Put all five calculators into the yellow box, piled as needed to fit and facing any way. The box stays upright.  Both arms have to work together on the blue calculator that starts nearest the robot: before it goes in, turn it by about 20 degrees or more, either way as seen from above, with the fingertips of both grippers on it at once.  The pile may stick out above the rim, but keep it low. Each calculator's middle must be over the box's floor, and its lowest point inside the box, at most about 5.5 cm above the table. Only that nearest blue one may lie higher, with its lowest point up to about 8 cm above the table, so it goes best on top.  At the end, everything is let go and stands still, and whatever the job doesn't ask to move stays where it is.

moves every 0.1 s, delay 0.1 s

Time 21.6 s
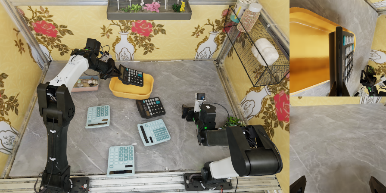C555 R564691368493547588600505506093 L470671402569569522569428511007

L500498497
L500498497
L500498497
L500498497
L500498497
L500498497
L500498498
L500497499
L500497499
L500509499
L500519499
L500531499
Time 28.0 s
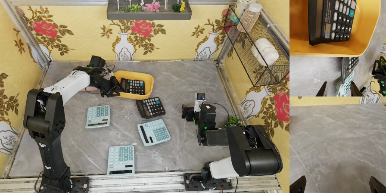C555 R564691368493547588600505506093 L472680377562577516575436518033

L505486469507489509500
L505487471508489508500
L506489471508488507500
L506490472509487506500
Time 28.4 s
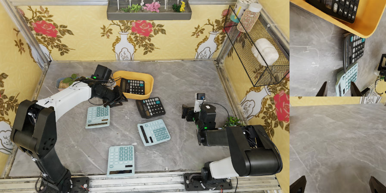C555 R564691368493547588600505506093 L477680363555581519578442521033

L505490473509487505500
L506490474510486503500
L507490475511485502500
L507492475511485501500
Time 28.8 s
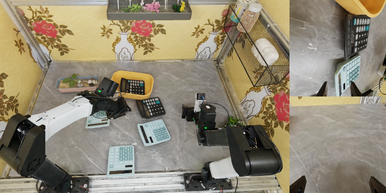C555 R564691368493547588600505506093 L482681349551583525580444524033

L508492476511484500500
L508492477511483498500
L508492479511483497500
L508492479511483495500
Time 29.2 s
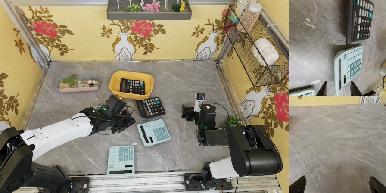C555 R564691368493547588600505506093 L487683335548582532578444526033

L509492481512482493500
L508493483511483493500
L505490493510484493500
L504489499510485493500
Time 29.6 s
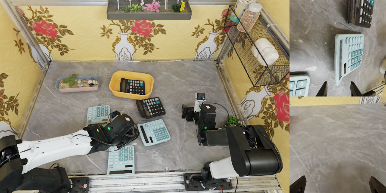C555 R564691368493547588600505506093 L492685323547579540575440529033

L504489501509486493500
L503491500509488494500
L503491500508489494500
L500491504507490495500
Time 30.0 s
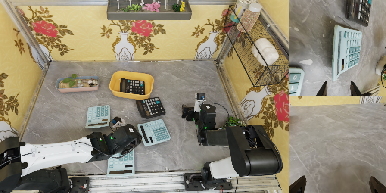C555 R564691368493547588600505506093 L495686319548575546570436531033

L499492506507491496500
L500494506507491496500
L500496504506492497500
L501498504506493497500
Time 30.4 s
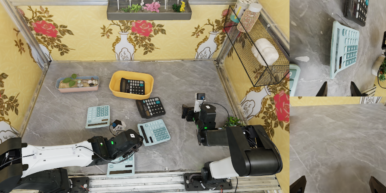C555 R564691368493547588600505506093 L496686318549572549566433532033

L499498507506493498500
L499498509505493498500
L498496509505494499500
L497495509505494499500
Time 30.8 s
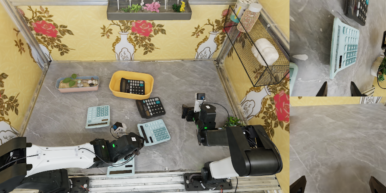C555 R564691368493547588600505506093 L498687317549571551564431533033

L496494508505495499500
L495495508505495500500
L495495507505495500500
L495495507505495500500
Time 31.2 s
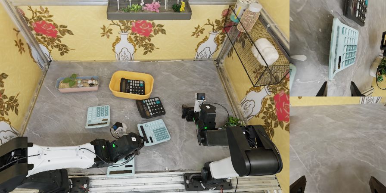C555 R564691368493547588600505506093 L498687318550570551563430533033

L495495507505495501500
L495495508504495501500
L495495508504496501500
L495495508504496501500
L495495507504496501500
L496495507504496501500
L496495507504496501500
L497504510504496501500
L499513513504496501500
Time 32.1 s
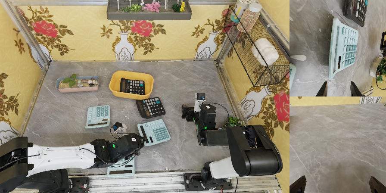C555 R564691368493547588600505506093 L498688318550570552563430533033

L499512512504496501500
L501511513505496500500
L503505515505497498500
L504505516505497498500
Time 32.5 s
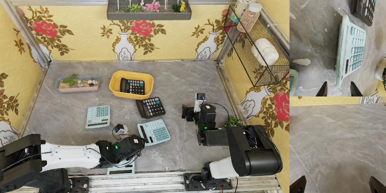C555 R564691368493547588600505506093 L499694318548571551564431534033

L501503514505497499500
L502501512505498499500
L502500512505498499500
L502501512504498500500
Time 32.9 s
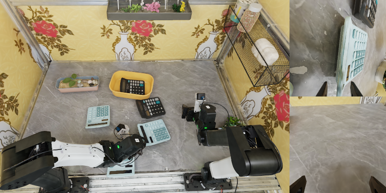C555 R564691368493547588600505506093 L500697320549570552563430534033

L501501512504498501500
L501499511504498501500
L502498512504498500500
L503495511505498499500
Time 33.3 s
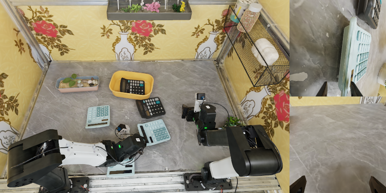C555 R564691368493547588600505506093 L501699322548570552564431534033

L503494511505498499500
L502492510505498499500
L501492510504498500500
L501492509504498500500
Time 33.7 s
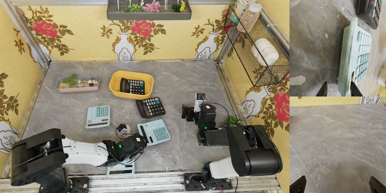C555 R564691368493547588600505506093 L501700322549570553563430534033

L500493509504498500500
L500493509504498500500
L500493509504498500500
L500493509504498500500
L500493509504498501500
L500493509504498501500
L500493508504498501500
L500493508504498500500
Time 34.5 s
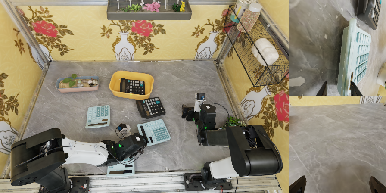C555 R564691368493547588600505506093 L501700323549570553563430534033

L500493508504498500500
L500493508504497500500
L500493507504497500500
L500493507503497500500
L500493507503497500500
L500493507504497500500
L500493507504497500500
L500493507503497500500
L500490511503497500466
L501487514504497500466
L500488513503498501487
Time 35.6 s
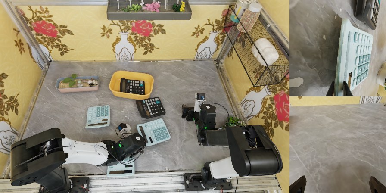C555 R564691368493547588600505506093 L503698324551567554561428532011

L488504507500497506492
L486507498499498507493
L487506492499499507493
L487497489499500507493
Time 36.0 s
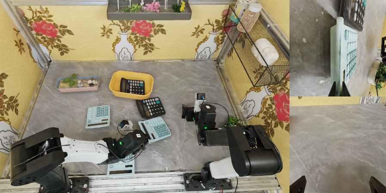C555 R564691368493547588600505506093 L505695326553564556559425531008

L487487489500501507493
L486474491500503507493
L487465495501505506494
L488450509502507504494
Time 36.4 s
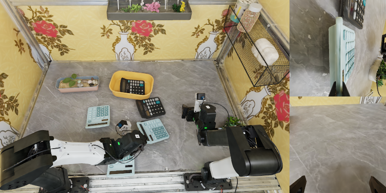C555 R564691368493547588600505506093 L502691323552567553563428530007

L489437521503509501494
L484435538505510499494
L481441542505512500494
L481456539504514501494
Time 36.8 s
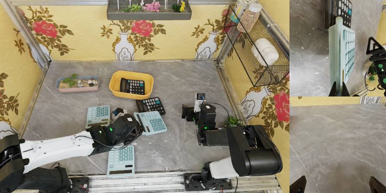C555 R564691368493547588600505506093 L497676331554568550565428527007

L484465533504515501494
L488469528504515500494
L490472529504514499494
L491474533505514499494
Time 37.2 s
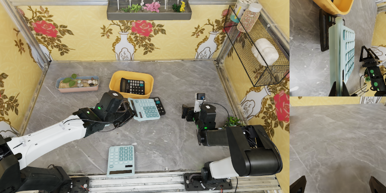C555 R564691368493547588600505506093 L489668344557568546567429521007

L491474535505513499494
L491474536506513498494
L490474536506513498494
L490476535506513498494
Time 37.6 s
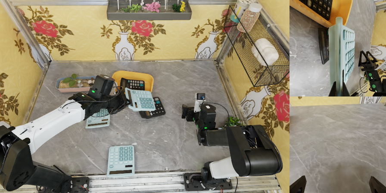C555 R564691368493547588600505506093 L484665356561569540569430516007

L489478536506513498494
L489479536506513498494
L489481535506512497494
L489482535506512497494
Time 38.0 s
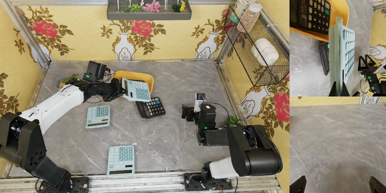C555 R564691368493547588600505506093 L478663369564568536570429510007

L489483535506513498494
L489484535505513498494
L488486535505513498494
L488490533504512498494
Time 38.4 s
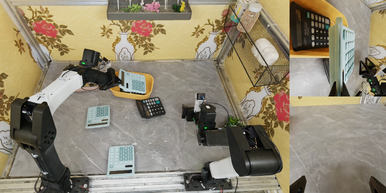C555 R564691368493547588600505506093 L472662383567566532570428502007

L489491529504512498494
L493491518503510498494
L495491513503508498494
L497490510503506498494
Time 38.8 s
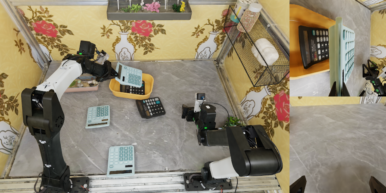C555 R564691368493547588600505506093 L467664394569566528570428496007

L497489512503505497494
L496490512503504497494
L497490508502504497494
L498489506502503498494
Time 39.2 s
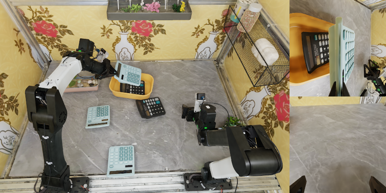C555 R564691368493547588600505506093 L466665398570566527569428494007

L500489506502503498494
L500489506502503497494
L498490507503502497494
L498490505502502497494
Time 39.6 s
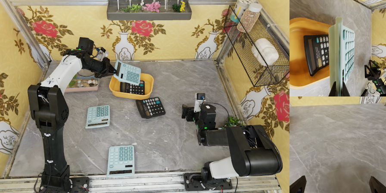C555 R564691368493547588600505506093 L465666400571566526569428493007

L499489504502502498494
L501488505503502498494
L501487503503502497494
L501488501503502497494
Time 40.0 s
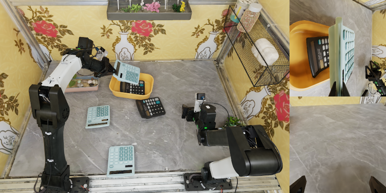C555 R564691368493547588600505506093 L464666402571566526569428494007

L501487501502502497494
L501488501502502498494
L502488501502502498494
L502488500503502498494
L502488500503502497494
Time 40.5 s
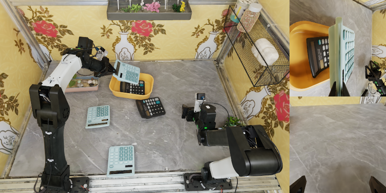C555 R564691368493547588600505506093 L464666402571566526569428494007

L502488500503502497494
L502488500503502497494
L502488500503502498494
L502488500503502498494
L501488500503501498494
L501488501502501498494
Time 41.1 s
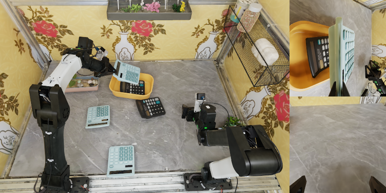C555 R564691368493547588600505506093 L464666402571566525569428493007

L504498500500503495494
L507507499498505493494
L509520499496507491494
L508531499494508490494
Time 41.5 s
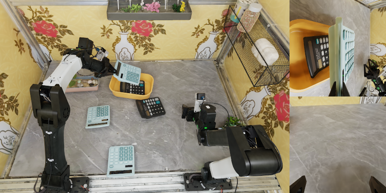C555 R564691368493547588600505506093 L465668402573564523567426493007

L506522499496506492494
L504519499499504494494
L504513500502503495494
L504513500503502496494
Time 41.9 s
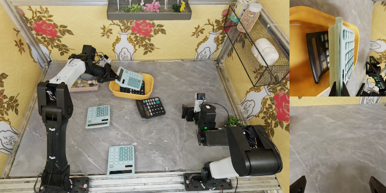C555 R564691368493547588600505506093 L466678401577561515563422495007

L504509501503502496494
L503508501503501497494
L503507502503501497494
L503507501502501497494
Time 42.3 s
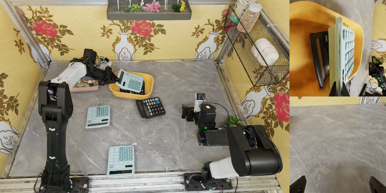C555 R564691368493547588600505506093 L466683401578560516562422494007

L503505501502501497494
L503503501501501497494
L503505500
L503506499
